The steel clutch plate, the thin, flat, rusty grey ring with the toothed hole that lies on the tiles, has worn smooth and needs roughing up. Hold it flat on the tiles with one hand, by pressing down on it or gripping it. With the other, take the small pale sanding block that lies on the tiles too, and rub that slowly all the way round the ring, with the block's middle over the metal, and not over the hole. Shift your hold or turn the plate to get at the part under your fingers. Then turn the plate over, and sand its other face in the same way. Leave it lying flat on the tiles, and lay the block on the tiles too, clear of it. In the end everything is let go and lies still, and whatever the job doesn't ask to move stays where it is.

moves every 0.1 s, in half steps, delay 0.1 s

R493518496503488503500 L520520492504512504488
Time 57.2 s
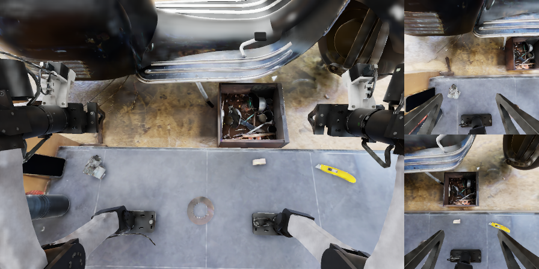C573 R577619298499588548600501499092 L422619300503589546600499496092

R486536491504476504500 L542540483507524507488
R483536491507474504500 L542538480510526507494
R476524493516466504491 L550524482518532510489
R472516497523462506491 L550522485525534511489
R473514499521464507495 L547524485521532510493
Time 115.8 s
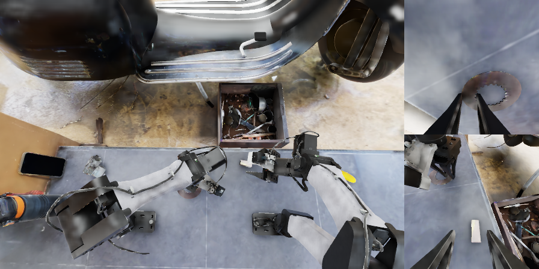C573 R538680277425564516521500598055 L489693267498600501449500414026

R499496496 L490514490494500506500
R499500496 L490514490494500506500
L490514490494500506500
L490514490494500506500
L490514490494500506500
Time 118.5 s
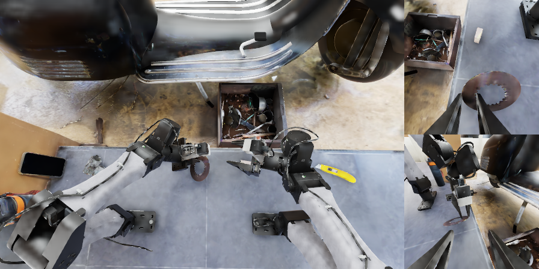C573 R518653282406524524526502597060 L494678284571570504511495401026

R472448472511486523500 L531352542514496424500
R475450469511484523500 L524342535516498422500
R476450467510484521500 L517336525519504422500
R477450466508484520500 L513332516520508424500
R484464476508488514500 L511356509521510442500
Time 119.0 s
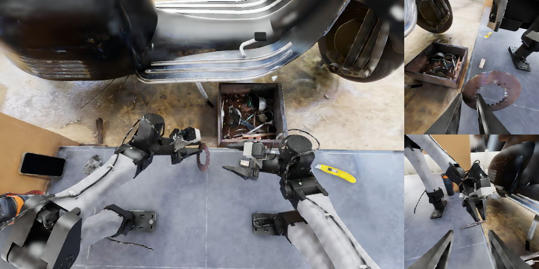C573 R513644276402512515516505599060 L496664290591541510516487402026

R487468476510488513500 L511360497524514448500
R490474476508490511500 L509366489526516452500
R489474472510488510500 L503374486527516453500
R490480479511492509500 L500390489526512463500
R493482482511494509500 L500396486527512468500
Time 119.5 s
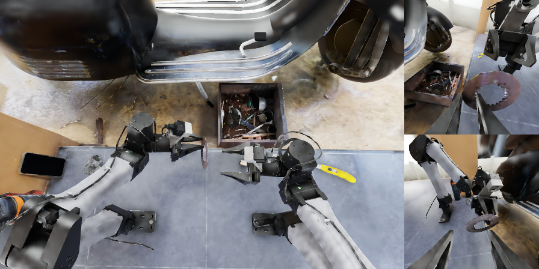C573 R511639272400506508508505600060 L498652290598520506509485402026

R494486486510494507500 L501406484527512473500
R496486484510494507500 L500412483528510475500
R494486486510494507500 L500418483527510476500
R494490489510496504500 L499426484525508480500
R496492490510498504500 L501430484524508482500
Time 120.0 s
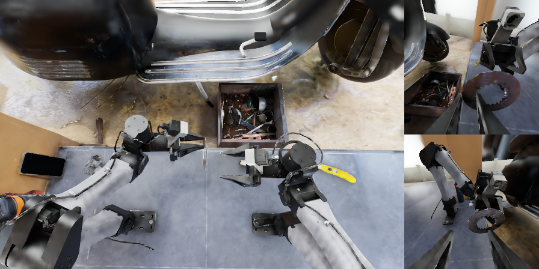C573 R510637270400503504504506600060 L499646288599510502503488401026

R497492489510498504500 L501434484523508483500
R497492489508498506500 L501436482523508483500
R496494490510498504500 L501442484523506486500
R497498494510500504500 L500448486521504487500
R497498497510500504500 L500452489520504489500
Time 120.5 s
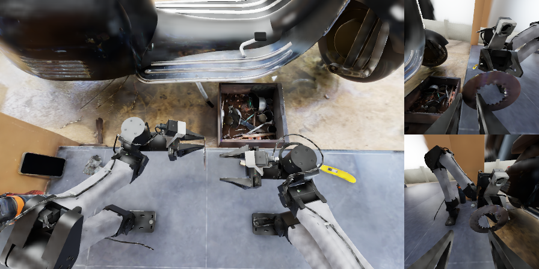C573 R509636268400502502502506600060 L499642288600506501501490401026

R499498499510502504500 L500456489518504490500
R499500499510502501500 L500456489518504490500
R499502499510502501500 L500458489520504492500
R500500500510502501500 L501462490517502492500
R500500503508502503500 L500468492514502494500
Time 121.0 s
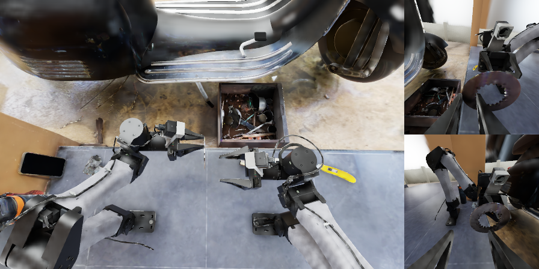C573 R509636267400501501501506600060 L499640287600503500500494400026

R500496503508502503500 L500476494510502496500
R500496506506502500500 L499488499
R500498506 L500496503
R500500506 L501498504
R500500506 L501498504
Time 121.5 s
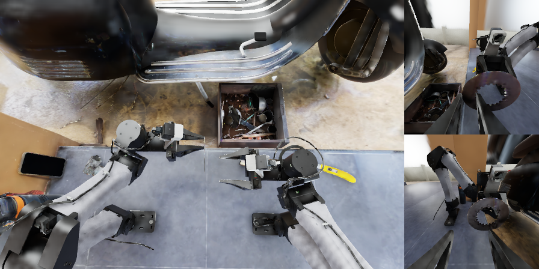C573 R509636267400500501501501600060 L499637286600501499499498400026

R499500504 L501498504
L501498504
L501498504
R500496503 L501498504
R500496503 L501498504
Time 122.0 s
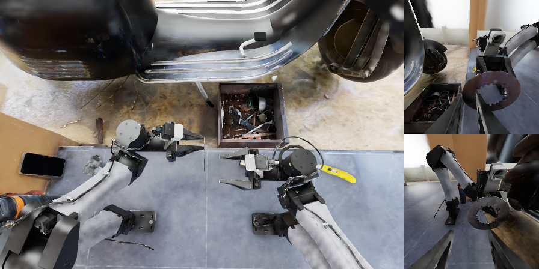C573 R509636267400501501501502600060 L499637286600501499499498400026

hold
hold
hold
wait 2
R484498501
R467498501501502501500
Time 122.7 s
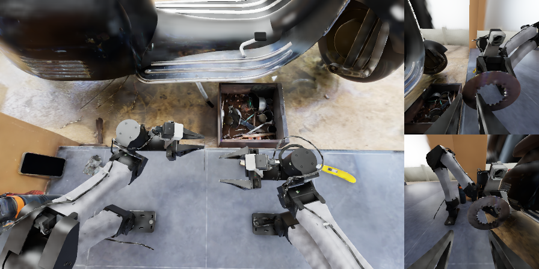C573 R509636267400501501501502600060 L499636286600501499499499400026

R472496503
R472492508504506504500
R475490514504508504500
R472488508504506504500
R482486510504506504500
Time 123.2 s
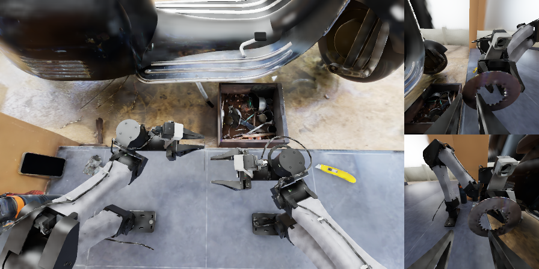C573 R502638266400502500500503600060 L499636286600501499499499400025

R484484510506506506500
R486484508504504504500
R483484506504504504500
R486484506504504504500
R486486506504504504500
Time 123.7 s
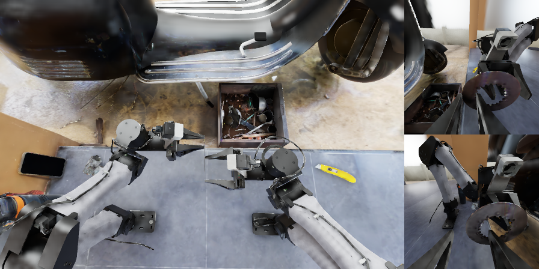C573 R499637267400502501501503600060 L499636286600501499499498400025

R486488506504504504500
R489486506504502504500
R494484506506502506500
R500484506506502506500
R500484503506502506500
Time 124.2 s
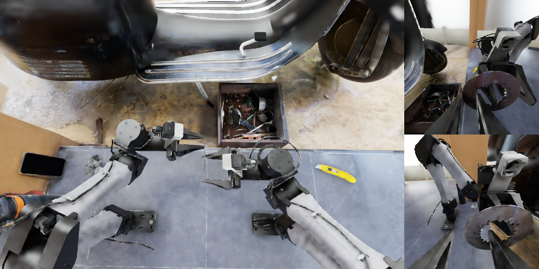C573 R497638267400503501502503600060 L499636286600501499499498400025

R500484503506502506500
R500484503506502506500
R500486500503500506495
R500492500501500504495
R500496500499500501491
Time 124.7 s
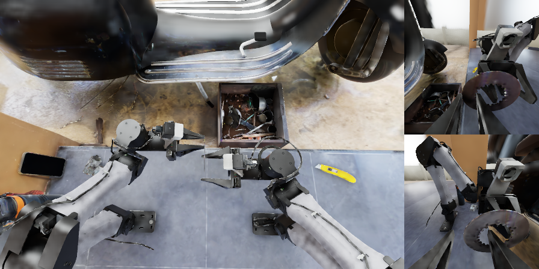C573 R497636268400500502502500600055 L499636286600501499499498400025

R500502500499500499491
R500504500499500499491
R500504500499500499491
R500504500499500499491
R500504500499500499491
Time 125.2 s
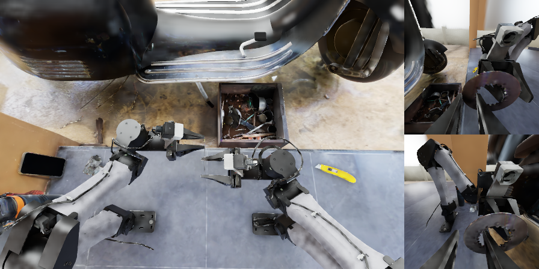C573 R497635268400500502502500600038 L499637286600501499499498400025

R500504500499500499491
R500504500499500499491
R500504497499500499491
R500504497499498499491
R500504497499498499495
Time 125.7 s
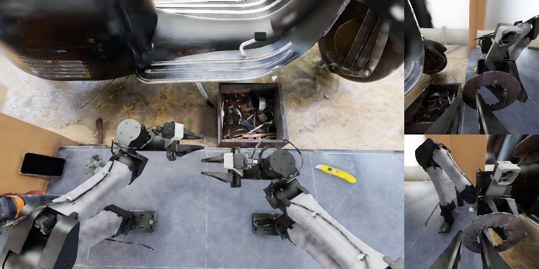C573 R497636268400500503503501600028 L499637286600502498498499400025

R500502497500498500495
R500502497500498500495
R500500497500498500506
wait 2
L499500501500498500538
L499500501500498500538
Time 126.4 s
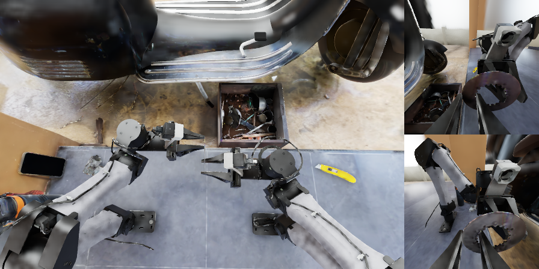C573 R497636268400501503503502600026 L499637286600502498498499400041

R500500497501500501506 L499500499500500500522
hold
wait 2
L493500499
L486500500
L472500500
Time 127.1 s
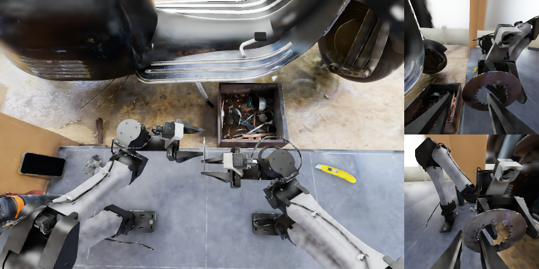C573 R497636268400501503503502600026 L499637286600502498498498400062

L459500499
R514510500500500492500 L435500494
R527520499500500483500 L418500486
R534528494499500476500 L435514486508494506495
R537526494499500473500 L462526490518486510495
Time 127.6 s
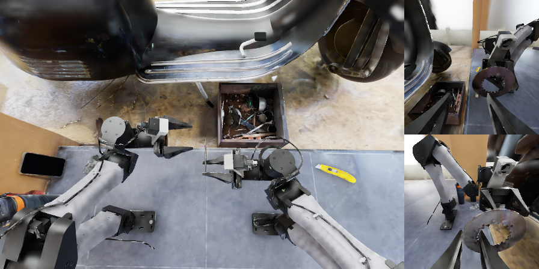C573 R500639268400507504504501600026 L486635290600501506506502400060

R533526493499496470500 L482542490525480520491
R534530492497496469500 L483560500527474527491
R535538487496496465500 L479578501524472535491
R538540482496494465500 L475590497524472541491
R540544477496494459500 L470598487523478548491
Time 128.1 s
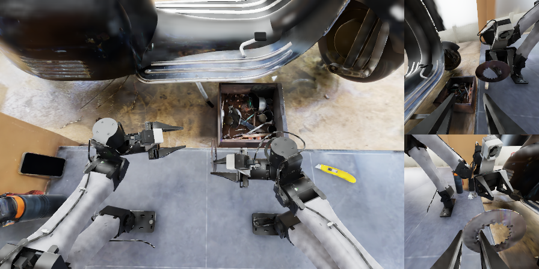C573 R505644268403525504504500600026 L483640290597514522518524405044

R540552477496496453500 L468602479523484551491
R537562477493498445500 L463604466520490554491
R535570479492500441500 L460604458517496557491
R533570479492500438500 L459604445515502558491
R530568479494498438500 L456602436514508559491
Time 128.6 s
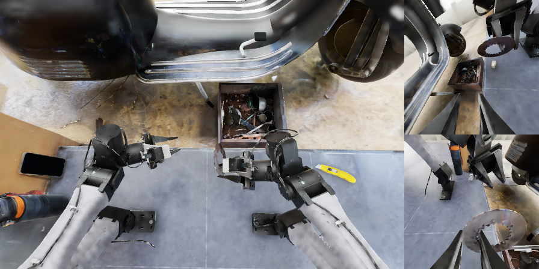C573 R510654266416554503503500600026 L477652286587538533514544411027

R527566482494500438500 L455600426511514559491
R527562484494500438500 L453600419507518558491
R524560487494502438500 L452596412504524558491
R523556492497504438500 L452594407501528555491
R518554493497506438500 L455582409499530549492
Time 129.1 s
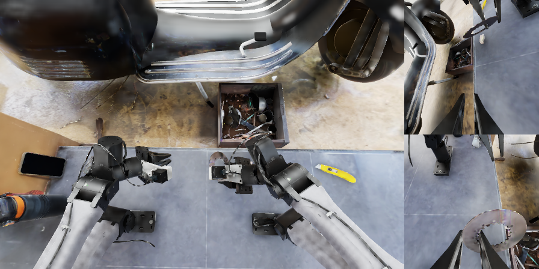C573 R511665263437578499498500600026 L469663277574559532493553416013

R517552494497510438500 L459574414497530542494
R511552497497512438500 L466562424494526534495
R508550500497512438500 L472552432493522527495
R501550501499512436500 L483540446491516517500
R496548501499512436500 L489534458490512510500
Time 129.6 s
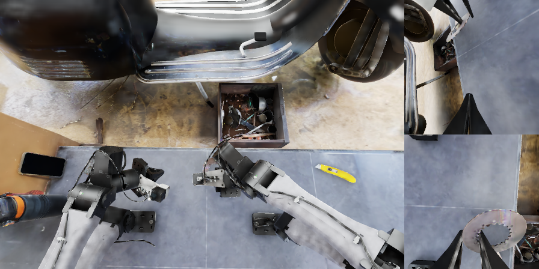C573 R507677261467595498496501600026 L464670268564572526473553420000

R493540501500512443500 L494528466490510507500
R496532501502514448500 L499526470490508504500
R504522501500512455500 L499522473492506503500
R508516500500512460500 L500520475492506500500
R521516499499510467500 L500516477492504500500
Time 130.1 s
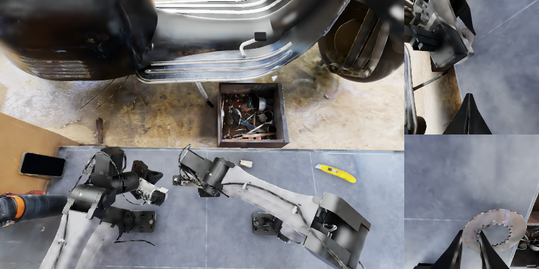C573 R499685262490599499499501600026 L463672266562575523469551419000

R533518496499508473500 L501510484494502500500
R537518494499506479500 L503502492
R534518494499504482500 L503500497
R533522493497504483500
R534526492496502482500
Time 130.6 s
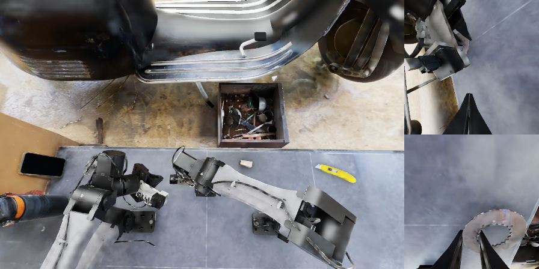C573 R499688262494600500501500600026 L463673264562575521468549419000

R533528493497502483500
R531524494497502483500
R531518494497502486500
R530512493497502486500
R533510493496502484500
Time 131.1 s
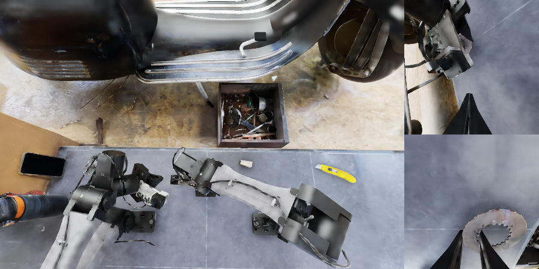C573 R499690262494600500501500600026 L463673264562575521468549419000

R531508494496502484500
R531508494496502484500
R530508493497502486500
R527504493497502486500
R524502493497502489500
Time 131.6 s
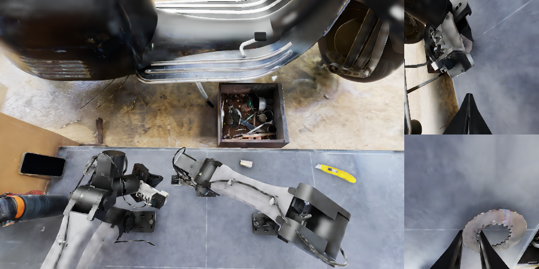C573 R501691262498600500501500600026 L463673264562575521468549419000

R517502494497502492500
R508500497
hold
hold
hold
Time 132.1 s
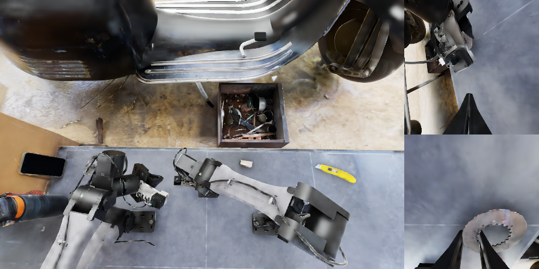C573 R503691261502600499502501600026 L463673264563575521468549419000

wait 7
R497508500
R497516500
R497520500
R496520501
R496516501
R494512503
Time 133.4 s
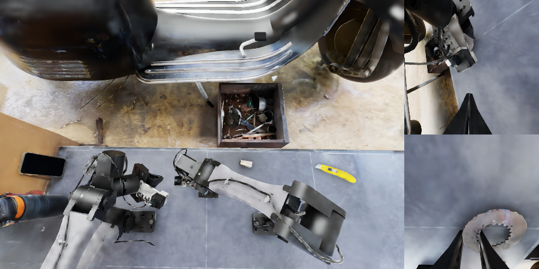C573 R503693261503600498502502600026 L463673264563575521468549419000

R494508503501500504516
R494508503501500504516
R494496503501500504510
R496484501
R497456500
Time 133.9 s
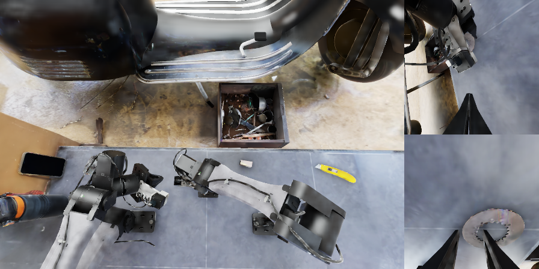C573 R503693261502600498502502600041 L463673264563575521468549419000

R497426500
R517412511504502518500 L518494499
R538408518506506534500 L535488499
R561422521506508542506 L551488503
R566444518503504545506 L552488518507492501500
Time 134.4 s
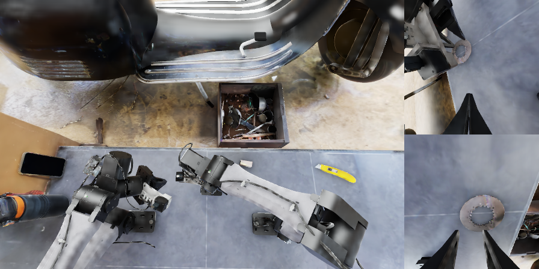C573 R510680265490599503510498599045 L470673260564576513463545419000

R555466513503498548506 L558494530511486500500
R544474516504496552500 L562500537511484500500
R534474520507494558505 L568512540511482500500
R527472524511492562500 L571516543513480499500
R524476524515490564505 L573518543516480496500
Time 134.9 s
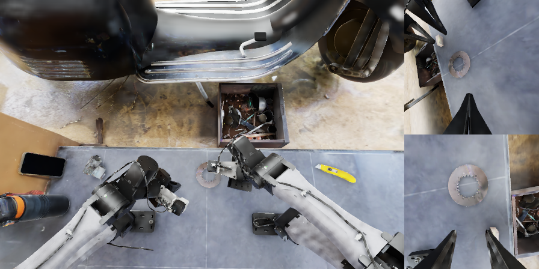C573 R527679269466594505522502598053 L482677258561579509460541418000

R523478525517488565500 L576514545517480492500
R518482524520486562500 L572512547520482489500
R511482523521484558500 L565510545520484489500
R501482518523482551500 L556500543520486486500
R496484516521482544500 L549496541520488486500
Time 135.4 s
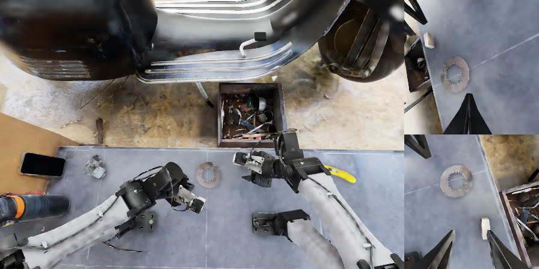C573 R536680273444582510526506596055 L491685259558581511461539417000

R494488511521484538500 L540494537518488487500
R493490510520486534500 L534494534517490489500
R493488510518488530500 L530492530517492489500
R490486510516490524500 L525490528516492490500
R492486508517492523500 L523492525516492490500
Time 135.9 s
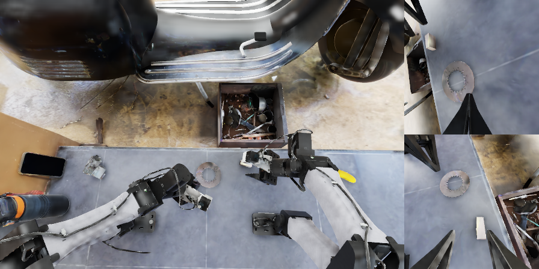C573 R538681275433574512523505597055 L495687260559579514463542417000

R493488507514494523500 L523492525514492492500
R496492507514494523500 L523496525514494492500
R494492506513494521500 L520492525514494492500
R490488504513494518500 L517488525514494492500
R487484504513494516500 L516484524514494492500
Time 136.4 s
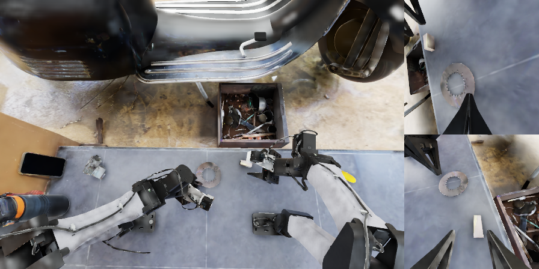C573 R540682276430570513523505597055 L496689261560579514464542417000

R486484503511496514500 L514486523514494492500
R486484503511496514500 L514486523513494493500
R487484501510496513500 L511486523513494493500
R487486501510496513500 L511488520511494494500
R489486503508498511500 L508490514508496494500
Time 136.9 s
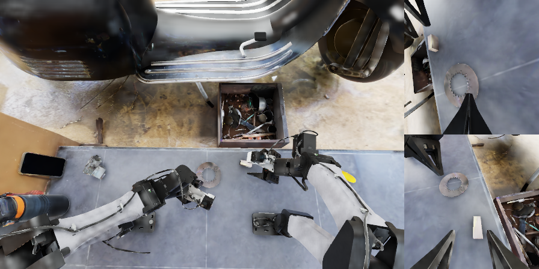C573 R539682276428568513521503598055 L497688263561577518466546418000

R492488503506498508500 L506494508
R494490503504500504500 L501498504
R499494501
hold
hold
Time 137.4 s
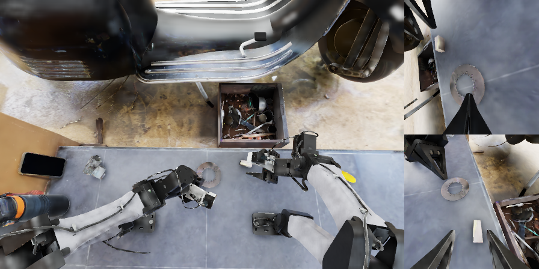C573 R538681276425565515520502598055 L498687264562575521468549419000

hold
hold
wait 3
R501510507499498501500
R504516513
R504524518500496500500
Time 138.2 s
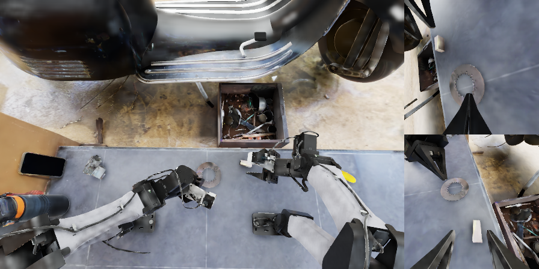C573 R538682277425565514521502598055 L498687264562575521468549419000

R504524524500494500500
R503526523503494500500
R503526520504496499500
R503522520507496499500
R503520514506496500500
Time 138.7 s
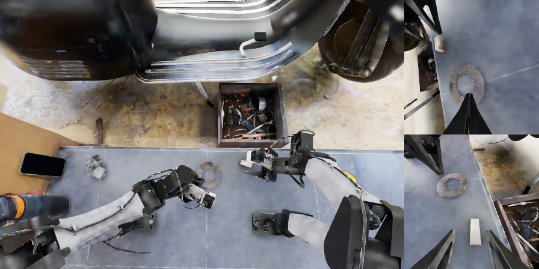C573 R539686279425565513519502598055 L498687264562575521468549419000

R501524507
R500524503
R499522501
R499520499500498500495
R499520499500498500495
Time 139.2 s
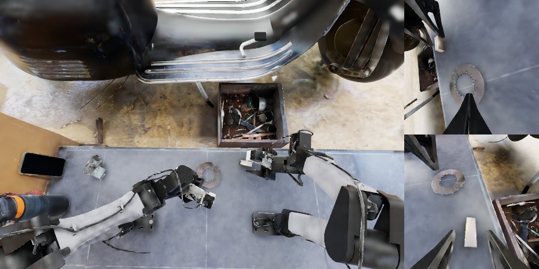C573 R539689280425565514519501598052 L498687264562575521468549419000

R499516499499498501491
R499514499497498500491
R499510499497498500491
R499508499497498500491
R497508497497498500493
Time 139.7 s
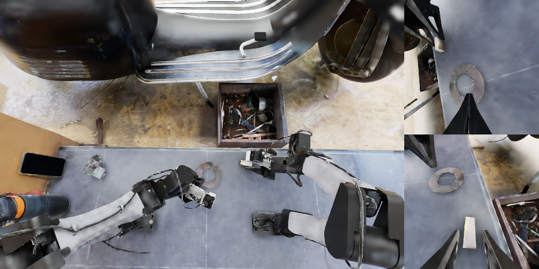C573 R539690280425565514519500598036 L498687264562575521468549419000

R497508497
R497506497
R500504497
hold
R500502500500500500495
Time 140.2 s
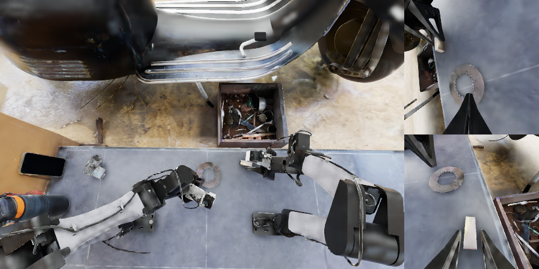C573 R539691280425565513518501598034 L498687264562575520468549419000

R499500499500500500495
R500500500500500500491
R500500500500500500491
R500500500500500500491
R500500500500500500491
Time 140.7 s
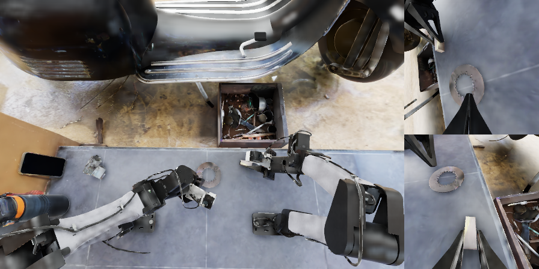C573 R539691280425565513518501598020 L498687264562575520468549419000

R500500500500500500491
R500500500500500500491
R500500500500500500495
R500500500500500500495
R500500500500500500495
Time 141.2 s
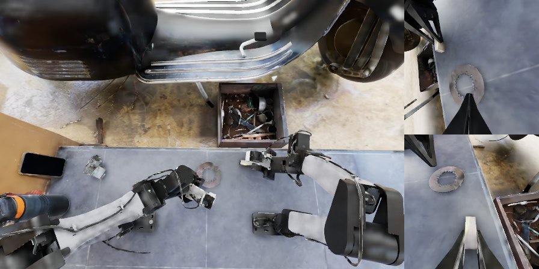C573 R539691280425565513518501598018 L498687264562575520468549419000

R500500500500500500506
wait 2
R499492499
R499482499
R494470497
R492458497
R483448497
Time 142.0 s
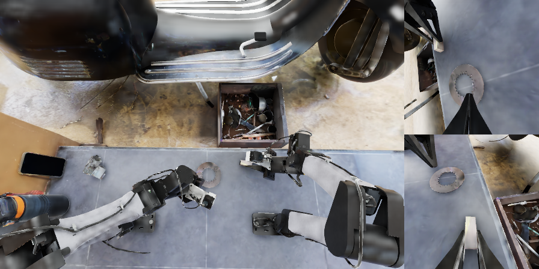C573 R539689279425565514518500598018 L498687263562576520468549419000

R477444494
R455444491
R436446490493500501500
R438454491492502500500
R438474494493506499500
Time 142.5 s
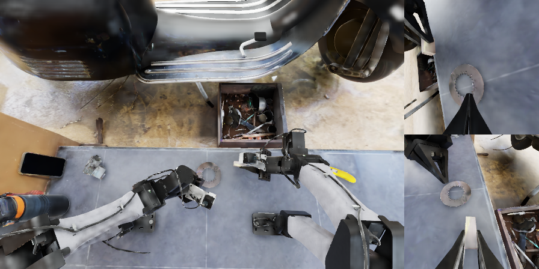C573 R527680275424564508511501599019 L498687263562576520468549419000

R441486503497508497500
R441492508500508497500
R460494514501512499500
R469498520504514499500
R473502521507512499500
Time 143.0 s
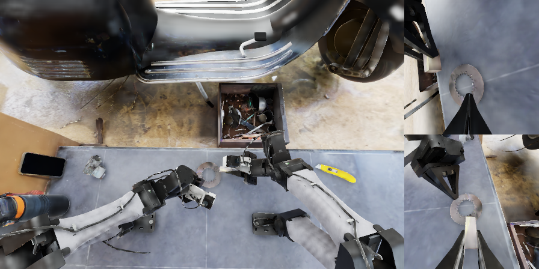C573 R518680273424565504510505599019 L498687263562576520468549419000

R472502520508508497500
R476500521510508499500
R480500523508508500500
R484506518507508499500
R484508518506508497500
